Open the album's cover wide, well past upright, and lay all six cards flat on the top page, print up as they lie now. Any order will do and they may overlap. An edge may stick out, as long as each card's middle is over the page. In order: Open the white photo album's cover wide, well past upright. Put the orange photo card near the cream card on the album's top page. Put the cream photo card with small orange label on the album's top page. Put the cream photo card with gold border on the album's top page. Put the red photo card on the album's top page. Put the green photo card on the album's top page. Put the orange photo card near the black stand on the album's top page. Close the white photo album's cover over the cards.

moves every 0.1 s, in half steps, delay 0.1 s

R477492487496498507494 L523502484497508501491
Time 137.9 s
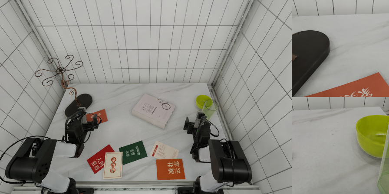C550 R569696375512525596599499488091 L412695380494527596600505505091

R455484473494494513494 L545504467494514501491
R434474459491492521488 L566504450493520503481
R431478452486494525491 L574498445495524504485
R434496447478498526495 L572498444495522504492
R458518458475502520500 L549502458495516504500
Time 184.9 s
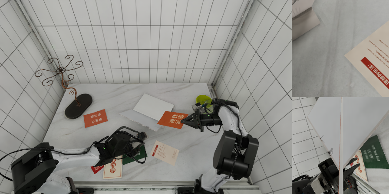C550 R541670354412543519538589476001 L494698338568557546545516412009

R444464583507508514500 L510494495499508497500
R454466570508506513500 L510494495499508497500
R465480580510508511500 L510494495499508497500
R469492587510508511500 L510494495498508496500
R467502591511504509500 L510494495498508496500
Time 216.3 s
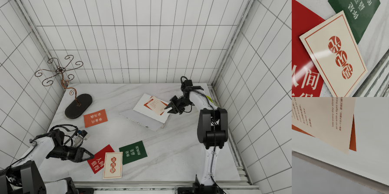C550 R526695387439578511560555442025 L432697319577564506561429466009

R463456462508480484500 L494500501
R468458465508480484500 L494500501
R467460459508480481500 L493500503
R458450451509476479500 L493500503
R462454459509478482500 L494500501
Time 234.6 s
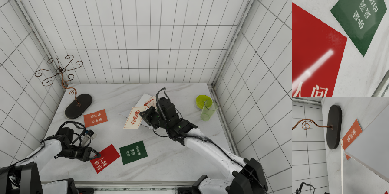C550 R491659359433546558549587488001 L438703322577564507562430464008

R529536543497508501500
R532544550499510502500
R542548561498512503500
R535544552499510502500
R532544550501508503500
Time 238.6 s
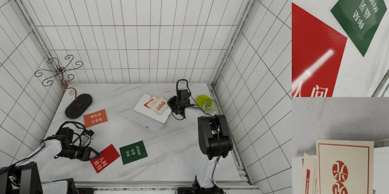C550 R535700406473568568558568455025 L438703322577564507562430464008

R518492480488502485500
R516490482490502486500
R516492482490502489500
R513494484492502490500
R512494486492502490500
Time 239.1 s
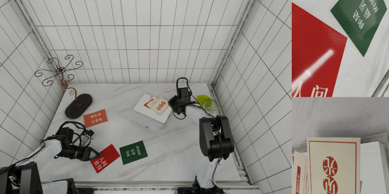C550 R537699403477573564562562451025 L438703322577564507562430464008

R509498489493502493500
R508498491496502495500
R507498493
R505500492
R505500492
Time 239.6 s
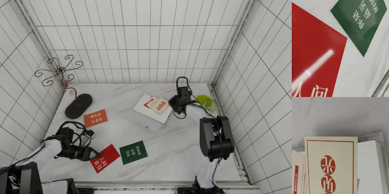C550 R538698403478575562563560450025 L438703322577564507562430464008

R505500492
R505500492
R505500492
R505500492
R504504493
R503506495
R501508496
R501508496
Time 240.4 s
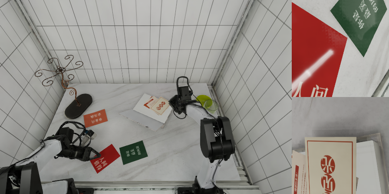C550 R538697402480575563563559450025 L438703322577564507562430464008

R501508496
R502508497
R502508497
R501508496
R499508497
R501508496
R502508497
R501508496
R499508497
R501508496
R501508496
R501508496
R492502490497492493500 L484494521493494500500
R487498484498482489500 L472486544487490498500
R481490478499474487500 L457480565481488500500
R475482476500470486500 L454478568479488499500
R467478474500464486500 L453478560477488499500
R470484480499472490500 L469486530480492501500
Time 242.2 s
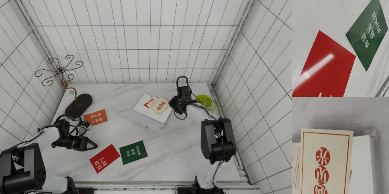C550 R538696399480577560572553455025 L431699335577563508563426475008

R464480479500466488500 L475490520480494501500
R458474473501458484500 L477492514478494500500
R448466466500450481500 L478498512480496501500
R443462463501444479500 L486504500486498503500
R444464461500444478500 L494506487489500502500
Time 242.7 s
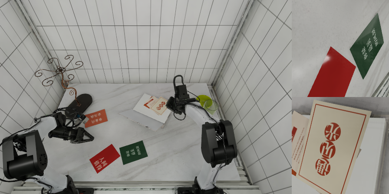C550 R532692394476580555586544473025 L427696342578562507562424484008

R447470456498442477500 L497506486491500503500
R450472456496442476500 L496506488492500505500
R451472454496442476500 L495508490494500506500
R452472452496444476500 L495508490495500504500
R452472449495444478500 L497506491495500504500
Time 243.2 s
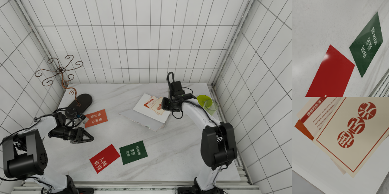C550 R524686388473584547596529504025 L427696342578562506562423485008

R452474449495444478500 L497506491495500504500
R453472451496444476500 L497506491495500504500
R456476450496444476500 L497506491495500504500
R458478451495444475500 L497506491495500504500
R452486445493446474500 L497506491493500503500
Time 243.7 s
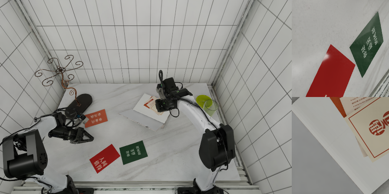C550 R515678380470587538592515537025 L426696342578563506563423485008

R445492438493446474500 L498504492
R435508431490452475500 L498504492
R434518429489456476500 L499502494
R436520434493462478500 L498502496
R437522440491466480505 L499502497
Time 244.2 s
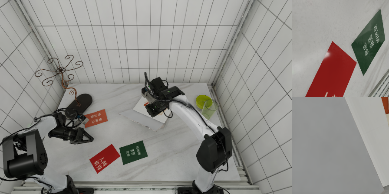C550 R502672368471591531576503565025 L426697341577563504563424486008

R436520441493468481505 L499502497
R432518444495468482500 L499502497
R454520458493478486500 L499502497
R454522458493478486500 L499502497
R450522456494476484500
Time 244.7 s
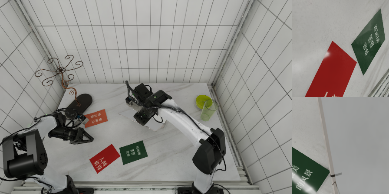C550 R490671357472593525560496580030 L426697341577563504563424486008

R438520448495470482500
R429528437494462480500
R432536436495458478500
R457538456494468480500
R464546460494466480500
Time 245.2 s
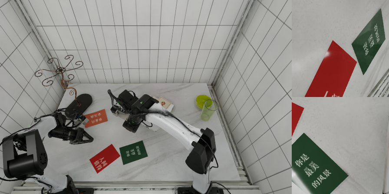C550 R477671346474594521541491591030 L426697341577564504564424487008

R465548463497460479500
R455554456497452479500
R446558448498446477500
R447558446498446477500
R450558448498446477500
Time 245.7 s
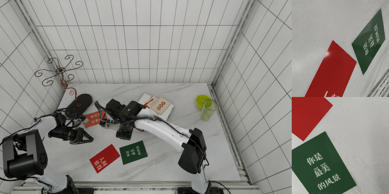C550 R469677338478596516513486598030 L426697341577564504564424487008

R452556449498446477500
R452558449499446476500
R453560448499446476500
R457560448498446475500
R473550461497460479500
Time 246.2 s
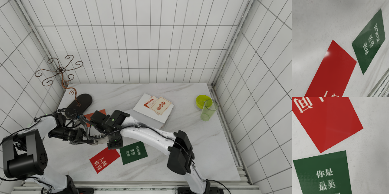C550 R458683329482598513478483596030 L426697341577564504563424487008

R480546465497466479500
R485544469497470479500
R483544467496472481500
R486548467496474481500
R492548471494478480500
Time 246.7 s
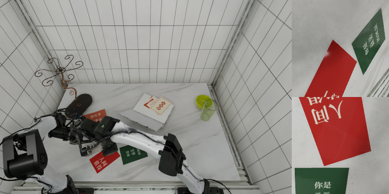C550 R451686324485598512457482589030 L426697341577564504563424487008

R493544474495482482500
R495542478494484484500
R496542476494484484500
R494542477494484484500
R497540479494488484500
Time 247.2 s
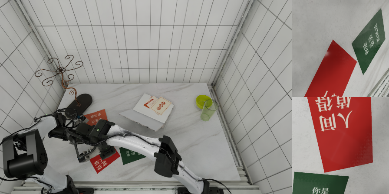C550 R449688322487598512447483583030 L426697341577564504563424487008

R501540479494492484500
R505540482493494486500
R505536484494496487500
R504536486493498488500
R504536486493498488500
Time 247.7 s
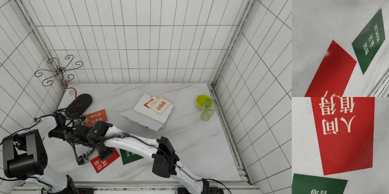C550 R448688321488599512443483581030 L426697341577564504563424487008

R504536486493498488500
R504536486493498488500
R504536486493498488500
R504536486493500488500
R506532487493500488500
R505526489494500491500
R504522491495500492500
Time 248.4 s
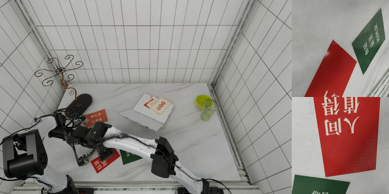C550 R448690320490599511443485580030 L426697341577564504563424487008

R504520491495500492500
R504520491495500492500
R504520491495500492500
R504522491495500492500
R504524491495500492500
R505520492495500492500
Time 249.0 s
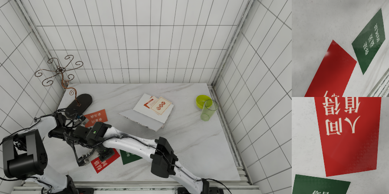C550 R448691320490599511442486580030 L426697341577564504563424487008

R504516493496500495500
R504514493496500495500
R503514495
R504514493
R503514495
R503514495
R504514493
R504514493
R503514495
R503538492 L512520500
R504560491 L523540498
R505586489 L533560500
R497584491 L539568509
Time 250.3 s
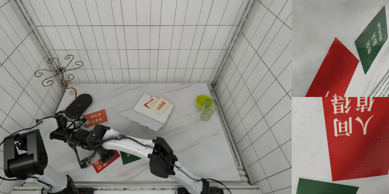C550 R450698319496600509441491581030 L428701339577563502563423490008

R484560495501502510500 L535558520509498501500
R478546497503502514500 L526550526512498500500
R477542499503502514500 L519544529514496500500
R482536498501502513500 L513538528513498499500
R487528498501502510500 L511530524511498498500
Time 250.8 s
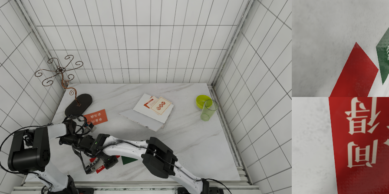C550 R450714318497600509441492580030 L433713337576565501565424491008

R489518498502504508500 L506524523511500498500
R492516497500504507500 L502520518510500499500
R498518496 L498524511508502505500
R503520492497502501500 L491532506506504513500
R508522491 L490536501504504517500
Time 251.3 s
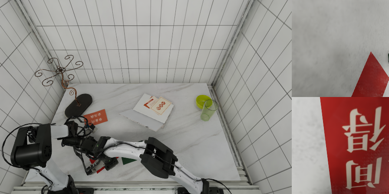C550 R449718319495599509441489580030 L434717339577564503564424491008

R511526490496504495500 L489538495501504517500
R511526490496502495500 L495536485499504516500
R511526490496502495500 L499536476496506517500
R511526490496504495500 L503534466492506516500
R511526490496504495500 L506534458490508520500
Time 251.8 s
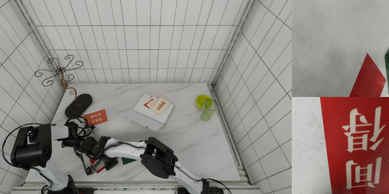C550 R449718319494599510441489580030 L435717338579561504561422491008

R511526490496502495500 L504534453488508518500
R511526490496502495500 L504534450487508520500
R510526492496504495500 L502534453487506520500
R510526492496504495500 L502532449484508518500
R503524499498504499500 L502532449482508517500
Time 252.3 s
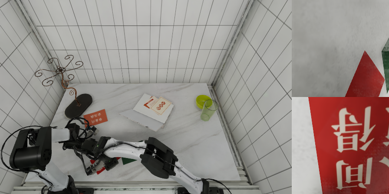C550 R450718318495599509441489580030 L437717336579561504561422491007

R496522507502504501500 L500532452482508517500
R492520512502504504500 L498532451482508517500
R491520511502504504500 L498532451482508517500
R487518513503506507500 L498532451482508517500
R484518518505506508500 L498532451480508516500
R479516522506506509500 L498532451480508516500
R475514524507506512500 L498532451480508516500
R474514521507506512500 L498532451480508516500
R474514521507506512500 L500532452480508516500
R475514520507504512500 L498532451480508516500
R475514520507504512500 L498532451480508516500
R474514519507504512500 L498532451480508516500
R474514519507504512500 L498532451480508516500
R474514519507504512500 L498532451480508516500
R475514520507504512500 L498532451480508516500
R471500526508506513500 L498532451480508516500
R467486533509508515500 L498532451480508516500
R462474540504510524500 L498532451480508516500
R459460545500512533500 L498532451480508516500
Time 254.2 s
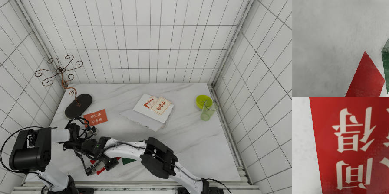C550 R450718318495599509441490580030 L437717336579561504562422491007

R459460545492506545500 L498532451480508516500
R457456544489500557500 L498532451480508516500
R457450544492490564500 L498532451480508516500
R452446540498480565500 L498532451480508516500
R448442535511480564500 L498532451482508517500
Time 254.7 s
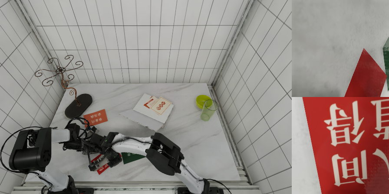C550 R451718319481598497442491581030 L437717336579561504562422491007

R447440530521482564500 L498532451482508517500
R450438529532490561500 L498532456482508517500
R452434530538496558500 L496532459485508516500
R453434529542500556500 L493532462487508516500
R457434529544502553500 L493532467489506517500
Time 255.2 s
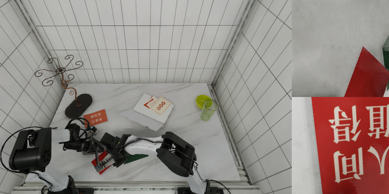C550 R452716320460592501439473574030 L438717335579561504561422491007

R454434530549502553500 L493532467489506517500
R454432530549502553500 L492532468492506516500
R453430532551502557500 L492532468491506518500
R452426533553500558500 L492532468491506518500
R450420532552500560500 L492534468489506517500
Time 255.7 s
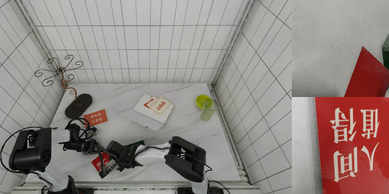C550 R452715319444581519444447564030 L438717335579561504561421491007

R450416532552502560500 L492532468489506517500
R459422523540502548486 L490532472491506518500
R469430515530500539486 L490534472491506518500
R474438514519500529482 L490532472491506518500
R482450510512502522489 L490532472491506518500
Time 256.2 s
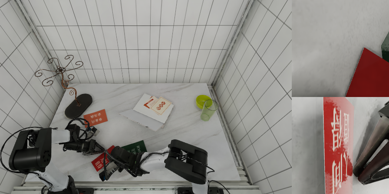C550 R447710323429562535457424548014 L438717335580560504560421491007

R488460507508502517500 L489532473491506518500
R491466503506502516500 L489532473491506518500
R492468502505500515500 L489532473491506518500
R493470500503500514500 L489532473491506518500
R496468499502500511496 L489526476492506519500
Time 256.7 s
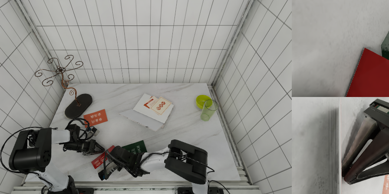C550 R446708324427558537460421546003 L438717335580560504560421491007

R497464498502500511500 L487520480492506519500
R498444496503500514500 L483492494496506517500
R500426493503500514500 L477462509498506513500
R501410491503500514500 L475432527505504510500
R501406491503502514500 L476410544514504504500
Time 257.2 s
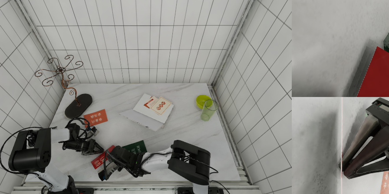C550 R447705323427558537460420545001 L436715335577563501563423493008

R501428491501502510500 L484422535514502500500
R499448494500502507500 L490442520510504499500
R498468499498502506500 L498466503506504499500
R497476501500502507500 L501476503506504499500
R494472501501502510500 L499480509510502499500
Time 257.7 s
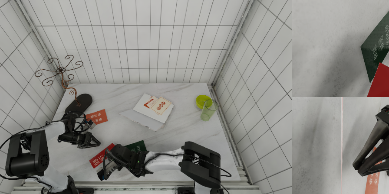C550 R448697321426557537460420544001 L434706339577564502564424492008

R493468500501502510500 L498480513512502500500
R493468500501502510500 L499480516513502502500
R493468500501502510500 L499480516513502502500
R490466501500502512500 L499480516514502500500
R490466501501502513500 L499480516514502500500
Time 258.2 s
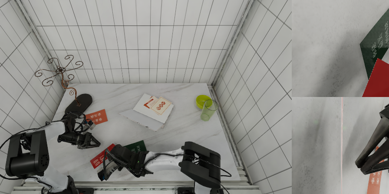C550 R449698321427558537459420544001 L434706338577564501564423493008

R490464501501502513500 L499480516513502502500
R489464502501502513500 L499480516513502502500
R489464502501500513500 L499482516514502500500
R489464502501500513500 L499482516514502500500
R489464502501500513500 L499482516513502502500
R489464502501500513500 L499482516513502502500
R489464502501500513500 L499482516514502500500
R489466502501502513500 L499482516514502500500
R489472502500502512500 L499480516514502500500
R492482502499502509500 L499482516513502502500
R494490501498502506500 L499482516513502502500
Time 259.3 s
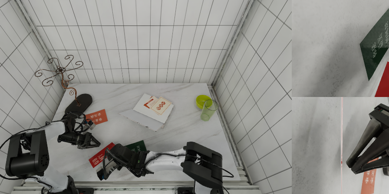C550 R448695321426555538462419544001 L434706338577564501564423493008

R496492499 L499482516514502500500
R496492499 L499482516514502500500
R496492499 L499482516513502502500
R496492499 L499482516513502502500
R496492499 L499480516514502500500
R496492499 L499482516514502500500
R497494498 L499482516513502502500
R498496499 L499482516513502502500
L499482516514502500500
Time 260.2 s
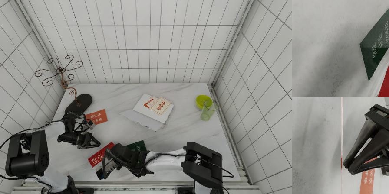C550 R447694321425554538464418545001 L434706338577564501564423493008

L499480516514502500500
L499482516513502502500
R513478513 L499482516513502502500
R526460526502502501500 L499482516513502502500
R539442542503504502500 L501480517513502502500
R547442549504504498500 L501480517515502503500
R549450546502502494500 L502482516515500503500
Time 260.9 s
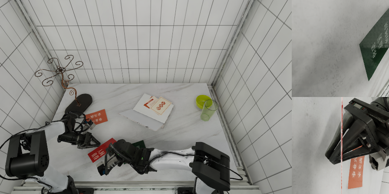C550 R450685326423549541470416544001 L434705338577564502564423492008

R536476528499498490500 L500486514512500503500
R539482525500498488500 L507490514512494508500
R541480529499498487500 L515492514514490512500
R547468538500500488500 L520494513515488517500
R537470531501498491500 L513496516515488514500
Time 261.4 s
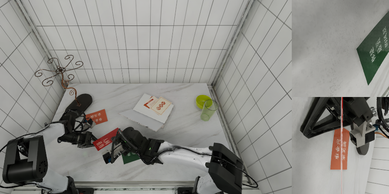C550 R458674334424548545472415544001 L435703339575566507567426489008

R538472530501498491500 L513498520515484517510
R543480533499498490500 L516500523517480521510
R549478542498498489500 L524498522520478525506
R539486532499498490500 L513494528519480519500
R535498535499498490500 L510494535519476519509
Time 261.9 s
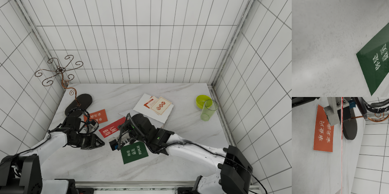C550 R466663344426546550476413543001 L440703338566574516575435489017

R538518544499498490500 L513498535519474522509
R546524558498498492500 L521496530521474526505
R551526572500500493500 L523488534526470526509
R543530569501498496500 L523486541527468525509
R535536568502496497500 L523488541527466525505
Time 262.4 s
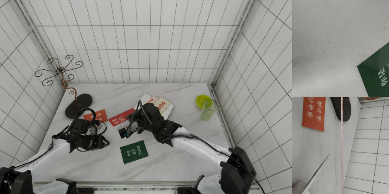C550 R476661356429545554477413543001 L445704338552581527585448491032

R519536551501494496500 L514488540524470518500
R521540552501496496500 L516484541524468518509
R525538557502496497500 L523480541527468517509
R533536570502498497500 L538478541530470520505
R528536559 L530474546527472513500
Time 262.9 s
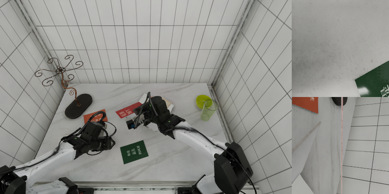C550 R483664368431544557479412542001 L451705339536586537593463497043

R525538557501496498500 L530468553529468514510
R525540557503496499500 L535462552532468514510
R532546564 L548462548534470517505
R526542552501496498500 L535466542528472511500
R528546549501496498500 L529468543530470512506
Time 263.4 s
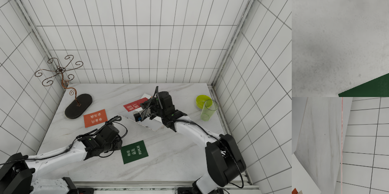C550 R491670381433543561481411542001 L459704341520585548597476502052

R528550549 L529470540529468514506
R532560557503494499500 L541472536530470517500
R529558547 L530474531526474515500
R530556546501496498500 L526474529526472515500
R532554547 L526474526527472517500
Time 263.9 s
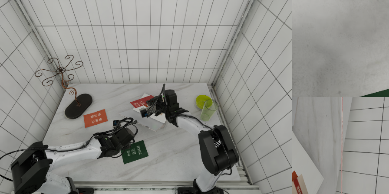C550 R499677391434542563483411541001 L466703345504581558599487511058

R538564556503496499500 L536476526528472519500
R530560546 L526480522525476516500
R533562545 L517480521525476516500
R532556547502494501500 L519478519525476516500
R538562556502496501500 L526478519527476517500
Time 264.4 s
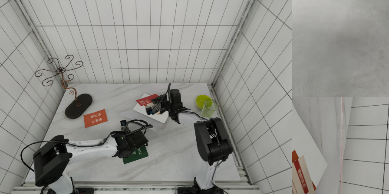C550 R506684401435540565484410540001 L473702347488575565598497521058

R532560542 L521482516523480515500
R529570540500496500500 L508484513520484513500
R523574541503494499500 L501482510520486510500
R520572539503494499500 L501482510516490508500
R512582529503494499500 L503484509516494505500
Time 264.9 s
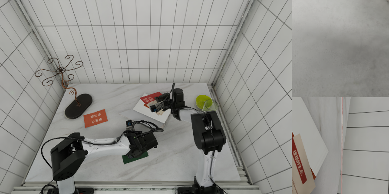C550 R512693411435537567486408538001 L477702348477570568595502530058

R506580520506496502500 L503486509514496504500
R496572514504494501514 L505486508512498503500
R497568508502494501505 L506486509512498503500
R498552503491494496505 L506488509512498503500
R499540502483496494500 L508488510512498500500
